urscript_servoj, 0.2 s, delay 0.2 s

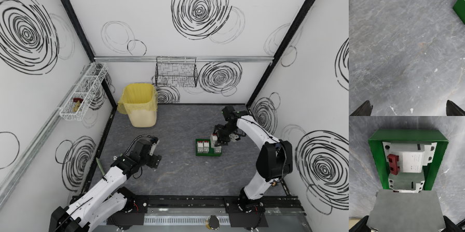R joints 10 99 82 -67 -20 104, 323 -188 132, 4 34 -94, -100 5 -2, 72. L joints -30 50 36 -37 -1 -2, 222 176 135, 55 -32 -77, -49 -87 1, 81. Camera -130 64 888, 65 0 -76, 0 -100 0
servoj([0.1770, 1.7345, 1.4335, -1.1643, -0.3415, 1.8203]) # right
rq_move(57) # right
servoj([-0.5252, 0.8755, 0.6328, -0.6433, -0.0124, -0.0266]) # left
rq_move(34) # left

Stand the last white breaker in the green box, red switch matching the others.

servoj([0.1707, 1.7355, 1.3182, -1.0444, -0.3407, 1.8111]) # right
rq_move(170) # right
rq_move(35) # left
